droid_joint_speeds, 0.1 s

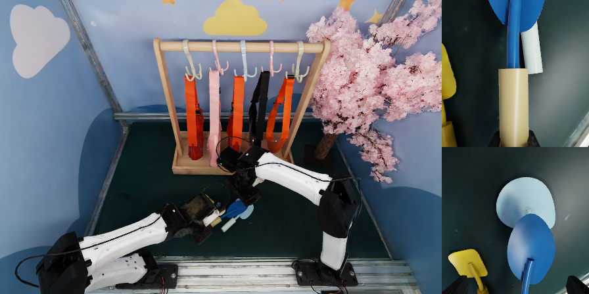R joints 50 109 95 -72 -1 105, 244 -21 128, 3 4 -100, -82 -57 -5, 80. L joints -53 63 35 -37 1 1, 144 106 76, 23 -34 -91, -82 -57 0, 20. Camera -129 62 870, 64 -1 -77, -1 -100 1

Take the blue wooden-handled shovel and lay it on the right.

[0.00, -0.01, -0.01, 0.03, 0.02, 0.00, 0.17, 0.00, 0.00, 0.00, 0.00, 0.00, 0.00, 1.00]
